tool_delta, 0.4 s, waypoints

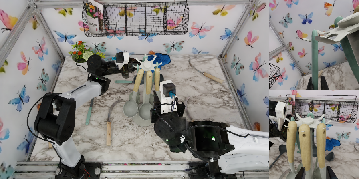R 75 454 294, -19 15 97, 98 -1 20, 29. L 26 479 462, 98 -19 2, 10 44 -89, 7. Camera 835, -2 83 56, 100 2 0

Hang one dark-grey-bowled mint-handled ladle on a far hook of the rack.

R500500500500500500501 L500508499500500488493
